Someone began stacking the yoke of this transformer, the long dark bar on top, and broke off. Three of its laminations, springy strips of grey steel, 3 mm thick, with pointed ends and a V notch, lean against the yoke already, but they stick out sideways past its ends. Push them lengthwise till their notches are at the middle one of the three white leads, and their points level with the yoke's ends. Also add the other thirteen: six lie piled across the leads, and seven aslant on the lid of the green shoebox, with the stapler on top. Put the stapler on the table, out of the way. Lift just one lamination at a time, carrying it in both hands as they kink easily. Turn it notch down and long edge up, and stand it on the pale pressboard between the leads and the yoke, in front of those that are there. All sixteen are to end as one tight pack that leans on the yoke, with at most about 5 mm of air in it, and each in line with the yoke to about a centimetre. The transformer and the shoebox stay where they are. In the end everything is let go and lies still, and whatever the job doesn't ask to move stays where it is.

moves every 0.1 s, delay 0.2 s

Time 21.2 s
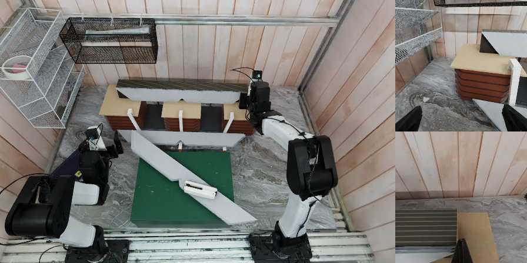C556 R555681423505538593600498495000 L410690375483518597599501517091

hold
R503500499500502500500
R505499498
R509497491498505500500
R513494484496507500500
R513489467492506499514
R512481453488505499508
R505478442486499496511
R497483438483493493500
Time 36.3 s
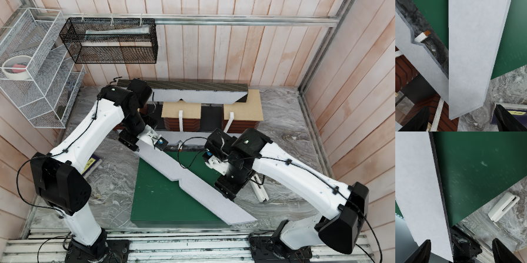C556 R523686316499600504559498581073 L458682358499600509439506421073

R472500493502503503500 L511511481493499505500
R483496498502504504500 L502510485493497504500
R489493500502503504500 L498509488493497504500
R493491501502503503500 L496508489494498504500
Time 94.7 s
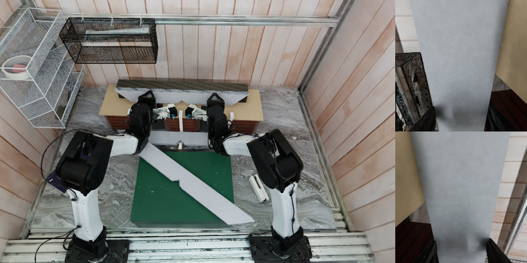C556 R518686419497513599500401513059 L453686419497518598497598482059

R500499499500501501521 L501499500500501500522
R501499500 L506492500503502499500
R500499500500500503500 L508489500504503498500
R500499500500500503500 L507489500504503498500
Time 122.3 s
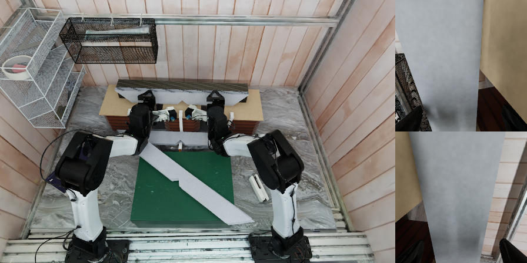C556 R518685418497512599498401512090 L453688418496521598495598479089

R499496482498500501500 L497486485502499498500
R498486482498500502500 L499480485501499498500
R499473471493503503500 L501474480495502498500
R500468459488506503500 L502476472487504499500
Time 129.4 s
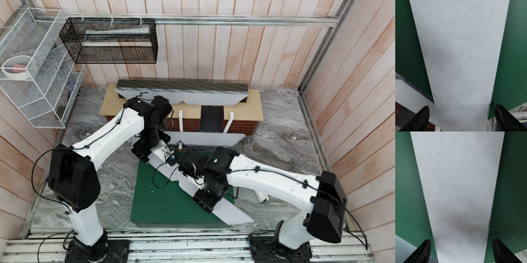C556 R513696314497600505561498579073 L462695353493600502436497423074

R499501500 L500499501
L499500501
hold
hold
R499501499 L501500500
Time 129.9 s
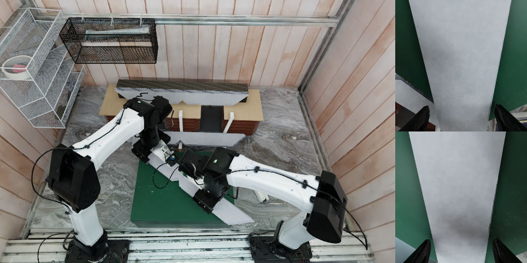C556 R513697314496600505562498579073 L462695354493600502436497423074

R499502499 L501501499
hold
hold
hold
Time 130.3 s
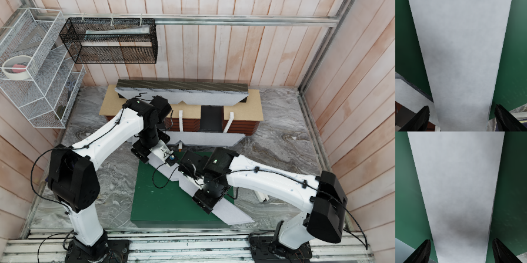C556 R513697314496600505563498578073 L462695353493600502436497423074

hold
L501500500500501500500
L500500500500502500500
hold
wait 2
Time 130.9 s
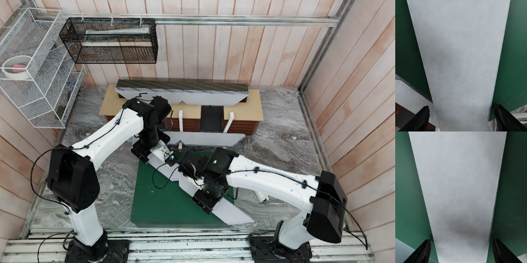C556 R513697314496600506562498578073 L462696353494600502435498424074

hold
hold
hold
R501500500500500499476 L500500500500500500476
R500500500500500499476 L500500500500500500476
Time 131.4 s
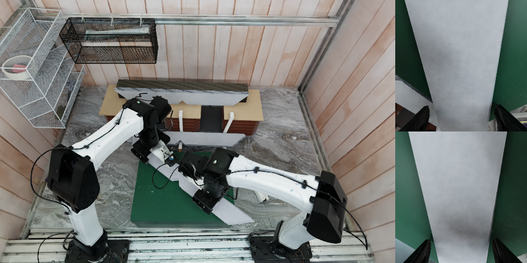C556 R513697314496600506562498578073 L462696353494600502434498425074

R500500500500500499488 L500500500500500500487
R500500500500500499492 L500500500500500500491
R500500500500500499492 L500500500500500500491
R500500500500500500492 L500500500500500500491
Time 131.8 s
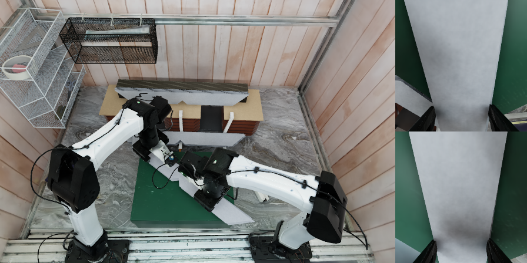C556 R513697314496600506563498578059 L462695353494600502434498425059

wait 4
R501498500500500499490 L500498499
R502496500 L500495499
R508486507504499493490 L500486504504499497490
R513477514508497488490 L500477510508497493490
R517464528517494482490 L500464521516495487490
R521456539524492478490 L501455530522493482490
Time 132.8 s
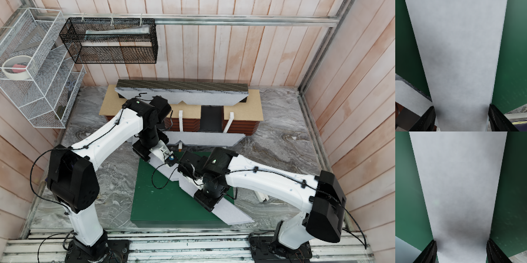C556 R513694315500600507562495578059 L462694354496600504435501424059

R519456549528489477490 L501454537527491480490
R516460555529487478490 L501459541528490480490
R511470565529485481490 L500469548529487481490
R505476574530483483490 L500475556530486481490
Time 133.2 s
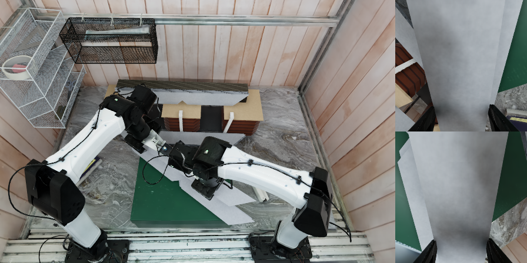C556 R514682327514594531552467579059 L460680362511595528444529423059

R503480581531481484490 L500478561531484481490
R499480586533481485490 L498476563533483482490
R498478587534482486490 L498473562535483483490
R497477588536483487490 L497469560536482484490
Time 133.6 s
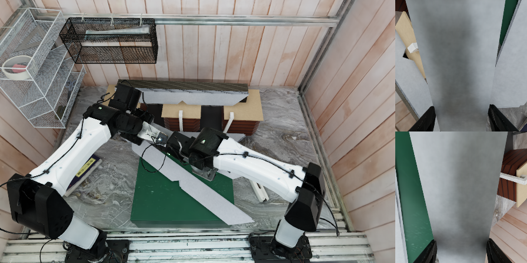C556 R515677348519581556535441573059 L457677374519583552461555426059

R494471588538482489490 L496466559537482485490
R493463588540482491490 L495463558538482486490
R493453584542482492490 L495460557539481486490
R493446582543482493490 L495458555540481487490
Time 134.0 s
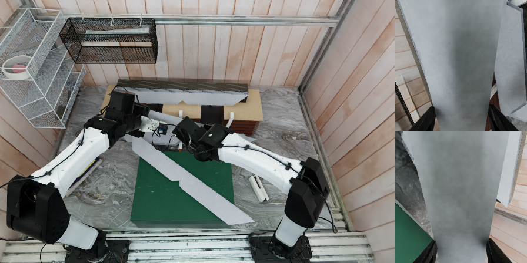C556 R517678373517561577517421558059 L454676388516564575478576439059

R494446578544482494490 L494461554540481488490
R496449575544482494490 L494465552540480488490
R497465571538484496490 L495476547535482491490
R499480567534486498490 L497485542531484493490
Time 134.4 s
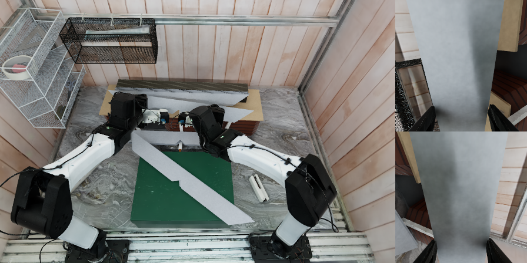C556 R516670394505532594505405532059 L452670402506536593491593464059

R502500551523491499490 L500502534521490495490
R503515533514496500490 L501517527513494496490
R504517519508499499490 L499521519507496496490
R504517513506500499490 L499521515505497497490
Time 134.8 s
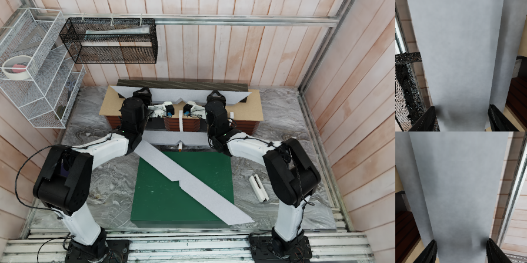C556 R517676413497516599501401516059 L453675412499520598494598480059

R505512510505500498490 L499516511504497497490
R504509508505500498490 L499514510504497497490
R503506507505500498490 L498511509503497497490
R503504506504500498490 L498510509503497497490
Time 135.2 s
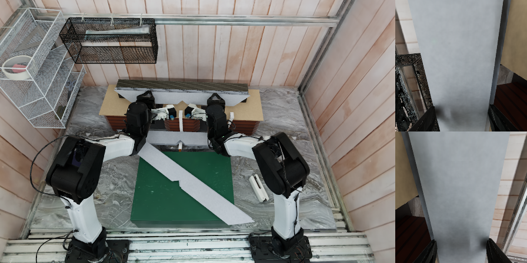C556 R518684416499516599501401516059 L453683415498520598494598480059

R504502505504500498490 L498507508503497498490
R504500505504500497490 L498505507503497498490
R504498505504500498490 L498502507503497498490
R503498504503500498490 L498502506502498498490
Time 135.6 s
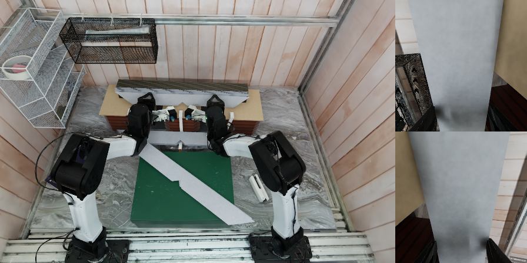C556 R518686416499515599501401515059 L453686416498520598495598480059

R503498504503500498490 L498502506502498498490
R503498503503499498490 L498502506502498498490
R503498504503500498490 L498502506502498498490
R502498503503499498490 L498501505502498498490
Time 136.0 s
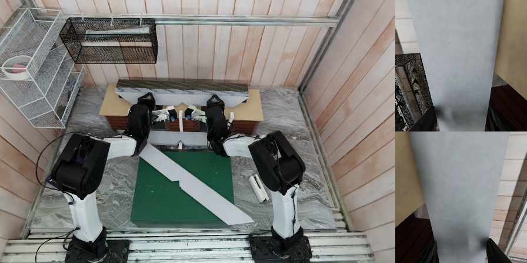C556 R518686416499515599501401515059 L453686416498520598495598480059

R502498502 L498501504
R502498501 L498501503
L499501502
hold
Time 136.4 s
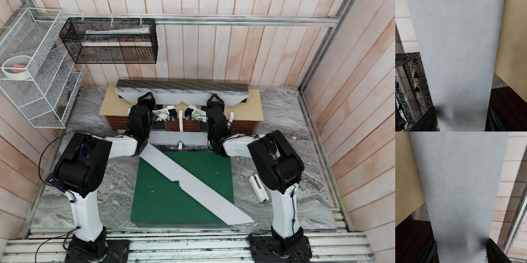C556 R517685417497513599500401513059 L453686417497517598496598482059

R502501499
hold
R501500499500501499533 L500501500499500500532
R501500500500501499533 L500501500499500500532
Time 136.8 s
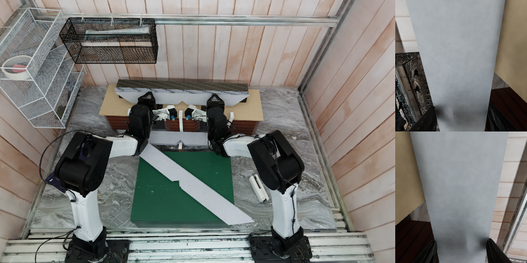C556 R517685417497512599499401512064 L453686417497517598496598482064

R501500500500501502521 L500500499500500500521
R501498500500501504500 L500497500
R501498500500501505500 L500496500
R501498500500501505500 L501496500
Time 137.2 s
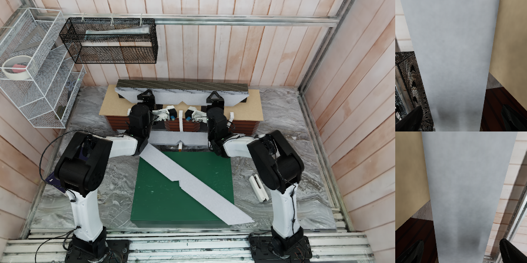C556 R517686417497513599495401513090 L453687417496520598497598480089

R500498498500501504500 L500496497
R500498495 L500496495
R500498490 L500496489
R500497485 L500497484
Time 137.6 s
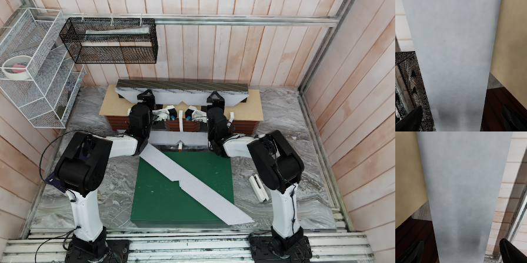C556 R518686417498513599498401513090 L453687417496519598498598481089

R499490484500500501500 L500495481499500501500
R496480484500500502500 L500486482499500501500
R495470474496502503500 L500476477495502500500
R496470464490504503500 L502475470489504501500
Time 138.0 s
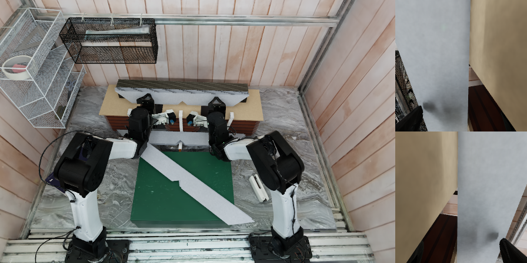C556 R519690412499517598497402517090 L451689414495522597497597478089

R498473451482507504491 L504481463481508501492
R501479443477510503491 L507489459475511502492
R504486439472512503490 L509498458469513503489
R506489438470513502494 L510501458467514504493
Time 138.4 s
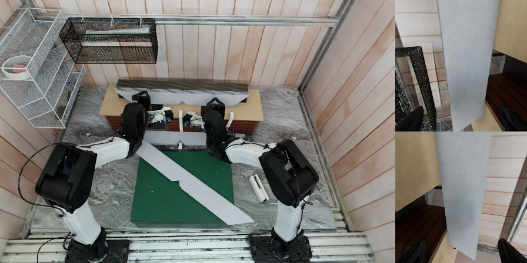C556 R516681399503532595503405532081 L451679405500535594495594466081

R509494433469515503494 L510503454466515505493
R513499427468515502500 L510507449466516506500
R515505420468516503500 L509514444466517508500
R516507417468517503500 L509517442466518509500
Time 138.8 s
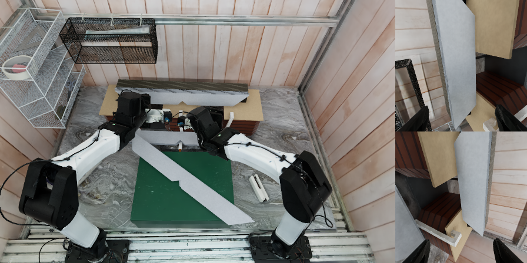C556 R514679385509553584512415552074 L454676398508556583488583445073

R515507415469517505500 L509518439467518510500
R513506414469517507500 L509515439468518510500
R512508414469517508500 L509516438469518511500
R511507414469518509500 L512517437468519512500
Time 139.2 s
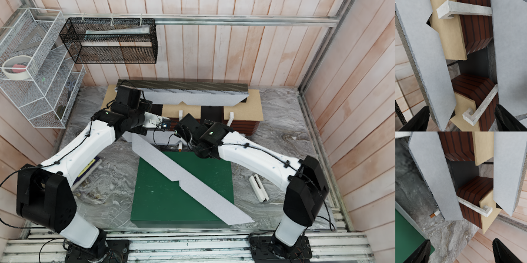C556 R514681363515574565525433570074 L455678386512577563474563427073

R509504415470518511500 L513521437467519514500
R507500416471518512500 L511522436467519515500
R506498419473517514500 L509521436468518516500
R506499421473516514500 L506519437469517516500
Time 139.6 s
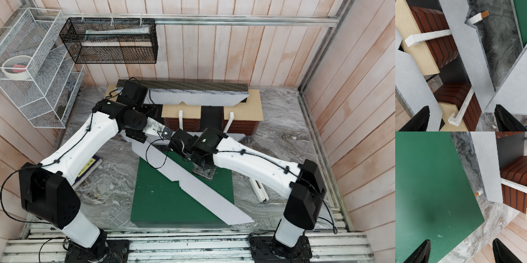C556 R514687341514590541542457580074 L460681373510591540457540419073

R507504430474514513500 L504518443471514515500
R506507439475511512500 L501518449473512516500
R505505454479508509500 L498515458477509514500
R502502465484505508500 L496511465482508512500
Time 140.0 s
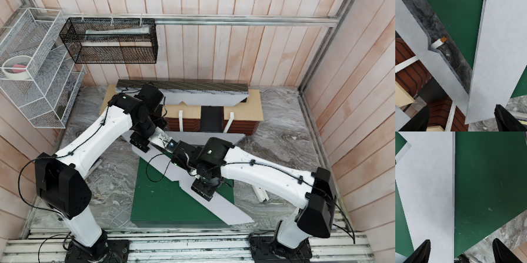C556 R514689322504598518557482580074 L464686361502599517443515419073

R500498476489503506500 L493505473487506508500
R502496482493501504500 L492501478491504506500
R503494487495500503500 L493499482493504504500
R505493489496499502500 L495500484493503504500
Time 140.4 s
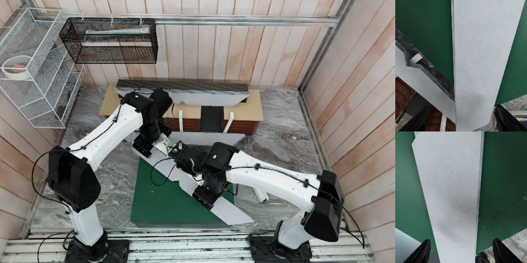C556 R513692316499600508562494578074 L464689356496600507439503421073

R506493489497499501500 L495500484494503503500
R506493490497499500500 L496500485494503503500
R506494491 L496500486494503503500
R506497493498499499500 L497500489495503502500
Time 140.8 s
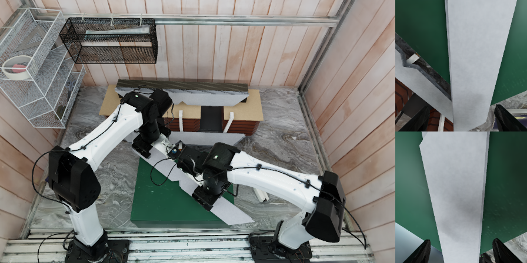C556 R513691315497600507563497578074 L464688355495600505439501421073

R504499495 L498500493497502501500
R503499497 L500500497
R502500499
hold
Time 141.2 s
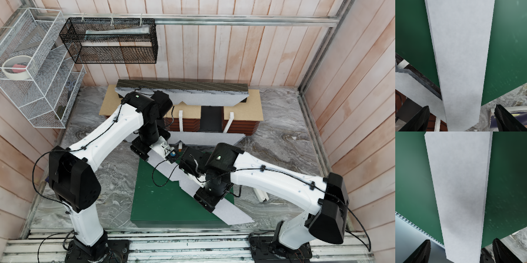C556 R514690313497600505562498578074 L463688352493600501437496423073

hold
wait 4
R499505501 L501505500
R499510500 L501510500501499499500
R499513501 L500514500
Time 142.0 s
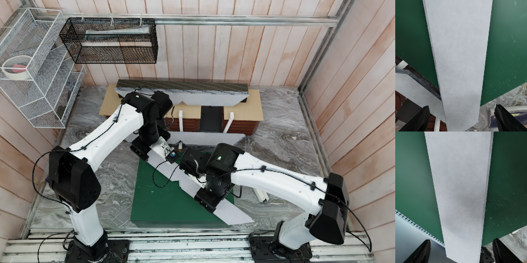C556 R515690312498600505562498578074 L463688352493600501437496423073

R496513502 L499516499
R494509503502500503500 L500511500
R493507504502500504500 L500507500503499498500
R494505503502499504500 L500504500503499498500
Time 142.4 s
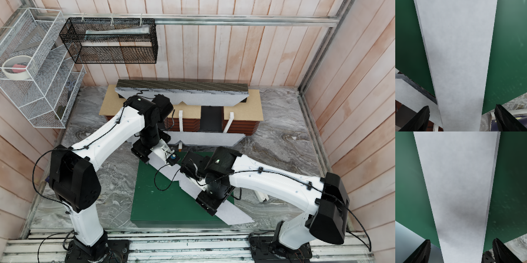C556 R516695312500600504562497578074 L463693352492600500437495423073

R494503503502499504500 L500503500502499499500
R495501503502500503500 L500499500503499498500
R494501503501500503500 L500498500503499498500
R495501503 L499499499
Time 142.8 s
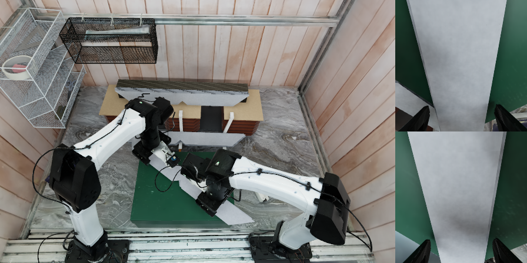C556 R516696312499600504562497578074 L463695352492600501437496423073

R496501502 L499498498
R496502502 L499498498
R496502502 L499497498
R496501502 L499496498
